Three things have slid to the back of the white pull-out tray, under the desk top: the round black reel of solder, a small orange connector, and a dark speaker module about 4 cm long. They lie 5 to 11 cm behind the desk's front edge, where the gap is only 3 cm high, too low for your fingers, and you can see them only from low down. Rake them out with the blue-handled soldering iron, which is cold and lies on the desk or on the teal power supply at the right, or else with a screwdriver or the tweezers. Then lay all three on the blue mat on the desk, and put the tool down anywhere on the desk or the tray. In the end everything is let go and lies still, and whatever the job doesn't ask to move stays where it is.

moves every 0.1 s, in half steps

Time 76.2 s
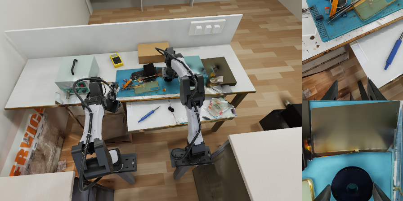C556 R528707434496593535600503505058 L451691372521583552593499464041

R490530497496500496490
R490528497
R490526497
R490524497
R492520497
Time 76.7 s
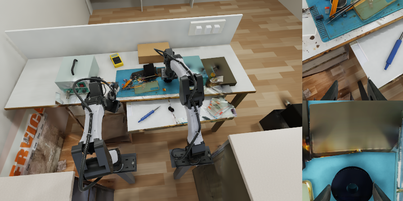C556 R527709434496594535600502506058 L451691372521583552593499464041

R496516498
R500508500
hold
hold
hold
hold
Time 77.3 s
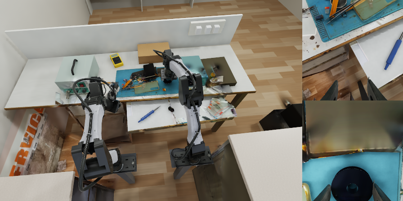C556 R527711434498594534600501505058 L451691372521583552593499464041

R500498500500500500519
R500496500500500500519
R500492500500500500516
R500488500
R500478500
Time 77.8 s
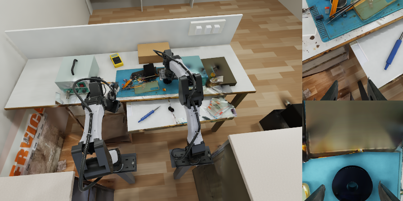C556 R527711433498594533600501505075 L451691372521583552593499464041

R500468502
R499438490502492500500
R500414478504486502500
R501424452506474502493
R500424438514464505493
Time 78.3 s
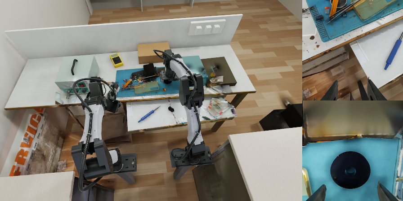C556 R528709427498596528599499510071 L451691372521583552593499464041

R502428438516464505500
R503442432514460505494
R503460424512456505494
R503466430508460505500
R503462430510458505494
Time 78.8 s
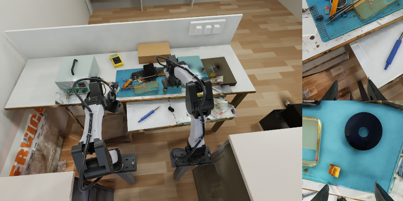C556 R529706412491595529595499532063 L451691372521583552593499464041

R505462428512456507494
R507464434510460505500
R507464434512460507494
R507468430512458507494
R507472434510462507500
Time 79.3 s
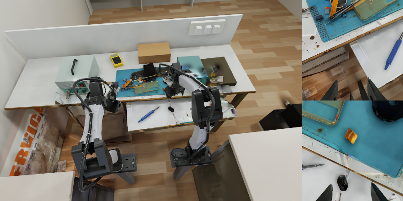C556 R531706397484595526585500553053 L451691372521583552593499464041

R505474436512460507495
R505480430512458507495
R505484434510462507500
R501506460512470507500
R499534482512478507500
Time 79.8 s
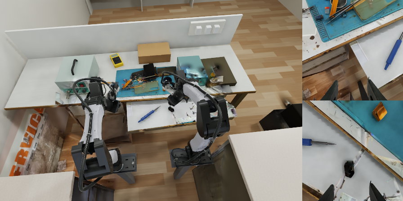C556 R532708386477594526573499569049 L451691372521583552593499464041

R501552486506484504500
R503534486502488504500
R500532494500492506500
R500532498502494506500
R500536496500496506500
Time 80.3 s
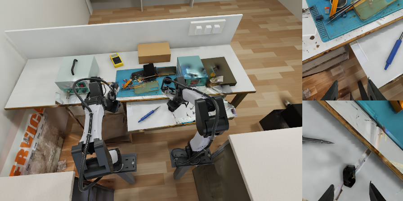C556 R532718385476593527569497572049 L451691372521583552593499464041

R500530494498496504500
R500518496498496504500
R500514498500496506500
R500512498502496506500
R502514496
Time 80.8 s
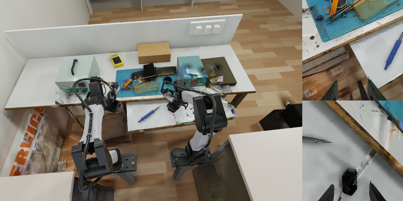C556 R532723385476593527569497572049 L451691372521583552593499464041

R502514496
R502514498
R500510496
R500504496
hold
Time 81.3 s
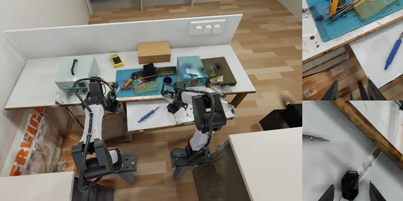C556 R532726384476593526569498572049 L451691372521583552593499464041

hold
R500496498
R500496498
R500496500
R498496500
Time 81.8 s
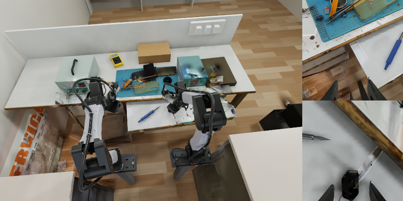C556 R532726384474593526568499573049 L451691372521583552593499464041

R498496500
R500496500
R502496502
R502496502
R500496502
R500496502
R500496502
R500496502
R500496502
R500496502
R500496502
R500496502
R500496502
R500496502
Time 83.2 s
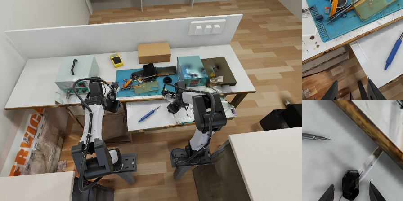C556 R532726384473593526568500573049 L451691372521583552593499464041

hold
hold
hold
hold
R500500500500500498460
R500500500500500498460
